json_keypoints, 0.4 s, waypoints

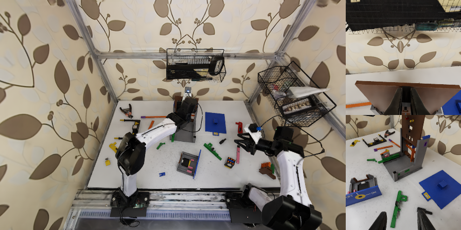R 245 -259 241, 57 70 -43, 78 -63 -1, 37. L 474 0 293, 96 -9 -26, -10 -99 -2, 12. Camera -127 70 889, 63 1 -78, 1 -100 -1
{"right": {"points": [177.1, -343.8, 292.4, 223.0, -241.3, 241.3, 267.4, -277.4, 240.9]}, "left": {"points": [359.0, 10.9, 324.8, 472.6, -16.2, 292.8, 475.8, 15.7, 293.3]}}

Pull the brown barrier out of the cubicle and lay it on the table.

{"right": {"points": [177.1, -343.7, 292.5, 222.9, -241.1, 241.4, 267.5, -277.3, 241.0]}, "left": {"points": [361.5, 9.4, 338.1, 474.0, -19.0, 304.5, 477.5, 9.8, 304.1]}}
